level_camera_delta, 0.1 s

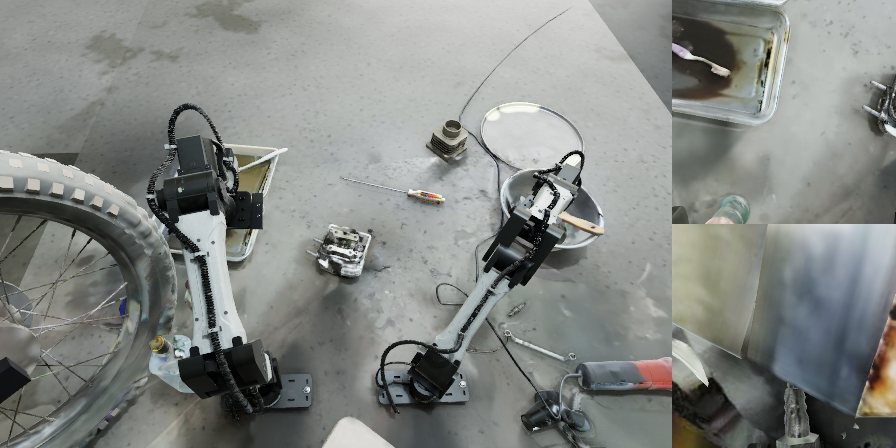R 540 945 624, 17 95 25, 65 8 -76, 26. L -210 653 460, -1 88 48, 100 0 0, 94. Camera 968, 0 83 56, 100 1 0

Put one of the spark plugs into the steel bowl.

R503469501502500497500 L500500500
